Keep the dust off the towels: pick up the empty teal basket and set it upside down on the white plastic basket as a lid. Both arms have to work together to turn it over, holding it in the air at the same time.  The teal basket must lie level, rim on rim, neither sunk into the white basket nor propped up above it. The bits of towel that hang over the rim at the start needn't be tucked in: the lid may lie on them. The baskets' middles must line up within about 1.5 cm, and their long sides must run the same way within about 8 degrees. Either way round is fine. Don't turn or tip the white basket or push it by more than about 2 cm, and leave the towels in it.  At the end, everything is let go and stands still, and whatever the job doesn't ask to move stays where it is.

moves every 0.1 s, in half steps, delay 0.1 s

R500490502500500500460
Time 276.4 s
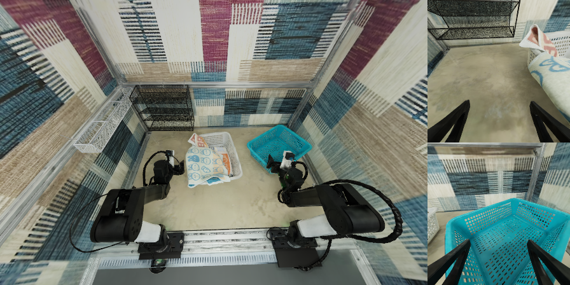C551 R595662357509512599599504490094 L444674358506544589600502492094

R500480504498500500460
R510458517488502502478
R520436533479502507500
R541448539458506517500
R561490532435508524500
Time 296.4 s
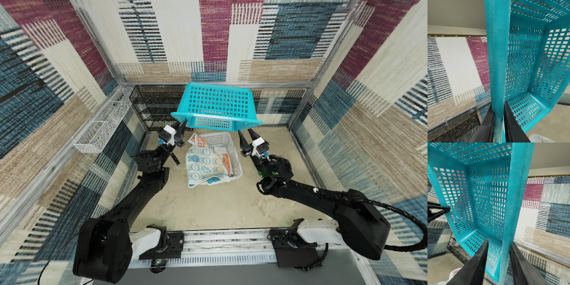C551 R533592343453443567588473539035 L475585350555449566583539460012

R533502476436420498500 L497484492
R508520481416408496500 L497486492
R483540494394406495500 L497486494
R476552499379410497500 L497490496
R480552496369420500500 L498492498
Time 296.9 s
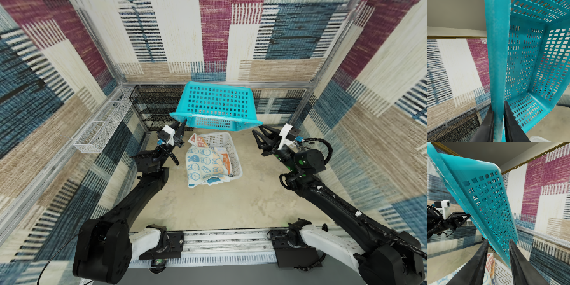C551 R543587340427463557564492577035 L475583349555448565583539461012

R485546490365428503500 L498496500
R491542491362440507500
R493544491358448509500
R497540490356460510500
R499534490355468512500
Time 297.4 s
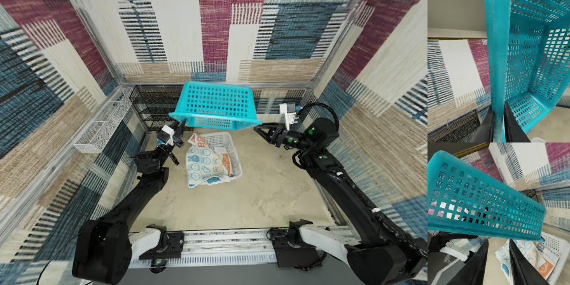C551 R542587341408497538531554578035 L475583349554447565584538461012

R501530488355476512500
R501526488357482513500
R501524488357490513500
R501522488357496515500
R502520486357502515500
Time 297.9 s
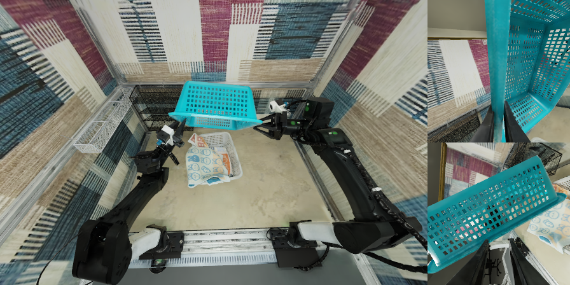C551 R542587343403514522518597517035 L475583349554447565584538461012

R501514488357506515500
R499512488370512512500
R497510490380514511500
R498510488406514509500
R497508492429512507500
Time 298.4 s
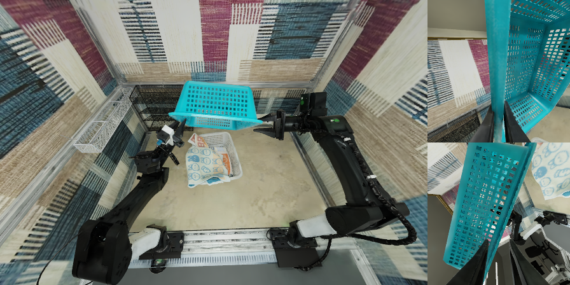C551 R542588343403520514509583444035 L475583349554447565584538461012

R499508496455508503500
R499508496474504501500
R498506498486502500500
R498508498492500499500
R498508498
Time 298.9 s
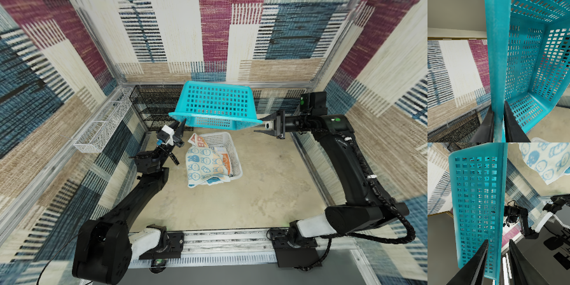C551 R542588343403520514504567426035 L475583349554447565584538461012

R498508498
R498506500
R498504500
hold
hold
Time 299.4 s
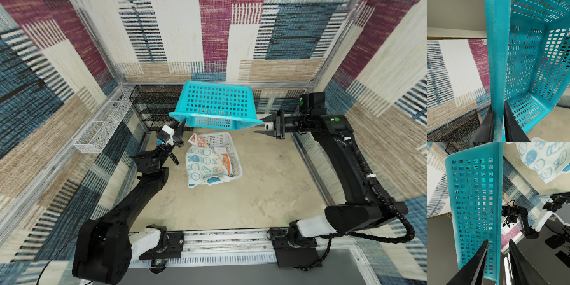C551 R542589342403521513504565424035 L475583349554447565584538461012

hold
hold
hold
hold
R494504503500500500491
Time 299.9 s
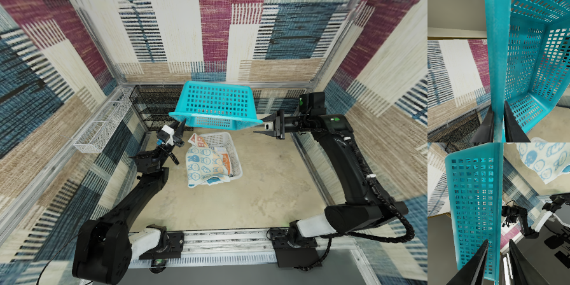C551 R542589342403521513504566425035 L475583349554447565584538461012

R489508507500500500491
R474514511500500502495
R464522516
R466520516
R472506513
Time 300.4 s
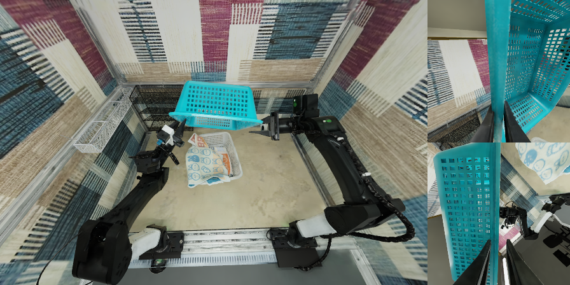C551 R537592343403522511506565424027 L475583349554447565584538461012

R489494509504506502486
R495496507502506502486
R500498502500504502492
R500496498
R500496496
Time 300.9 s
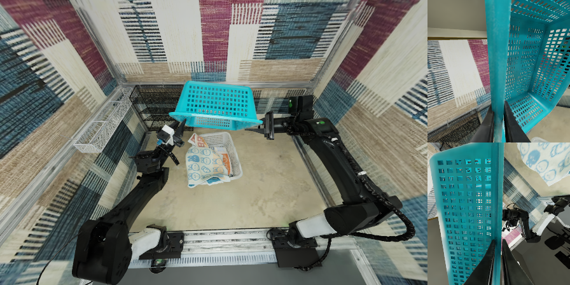C551 R534592345403521513505566425013 L475583349554447565584538462012

R501496494
R501496494500502502487
R501496494500500502487
R500496496502500500494
R500496496502498500494
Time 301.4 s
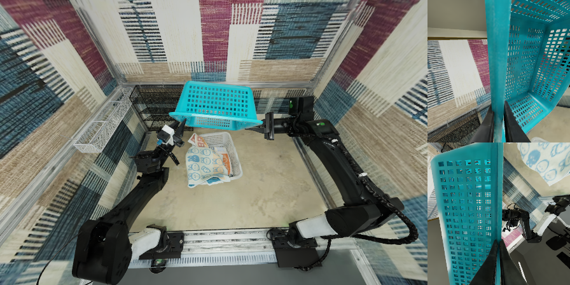C551 R535592345403521514503565424006 L475583349554447565584538462012

R500496496502498500494
R500496496
R500496496
R500496496
R500496496
R500496496
R500496498
R500496496
R500496498
R498498498
L500502502500500500534
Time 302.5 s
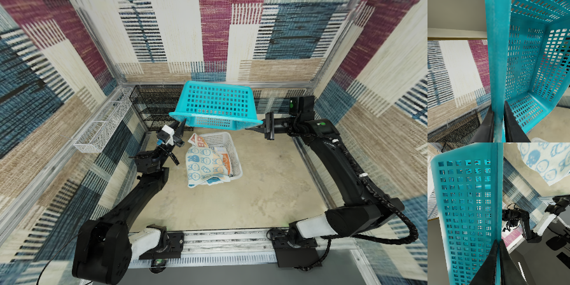C551 R535592345403521514503565424006 L475582349554447565584538462012

L500502502500500500534
L500504502500500500526
R500494502 L501516508494500503500
R500492504 L502524512492500503500
R500492504 L504524513492500503500
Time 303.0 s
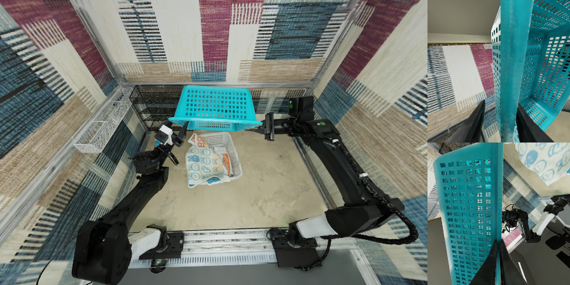C551 R535593344403522513504565424006 L475579347553443563584539463045

R500492504 L504524513492502503500
R500494504 L497530506492500503500
R500494502 L490534499492500503500
L474552483488498501500
L454560468488494497500
L432566480477480487500
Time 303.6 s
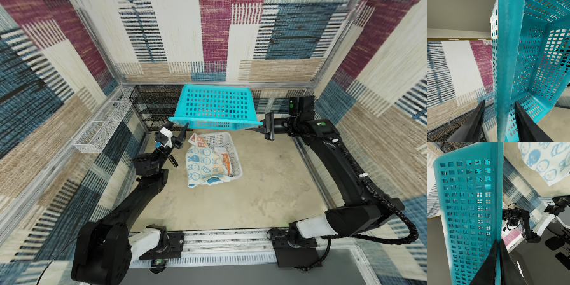C551 R535592344403521513504566425006 L472585347552447566585537462045

L421568500469468476500
R499506506500500500495 L417568518461458473500
R499510512504500500495 L411580533455452470500
R497526526510498499495 L425576533459458477500
R495542540516498500495 L440568529466466484500
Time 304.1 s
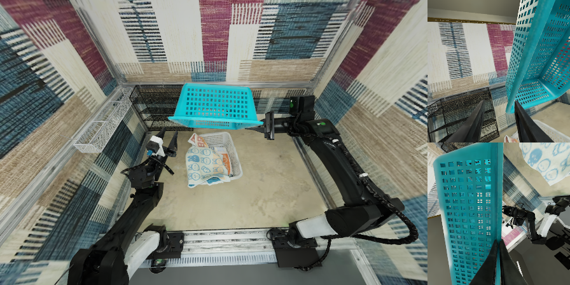C551 R534591345403520513504567426006 L459595345532455583595520475045

R495568558526496499495 L459550521477478491500
R493586572534494498494 L474534511487486494500
R494596580545492497495 L485524506492492497500
R498600582555492499495 L492518503496496498500
R501606575561492497495 L494512499
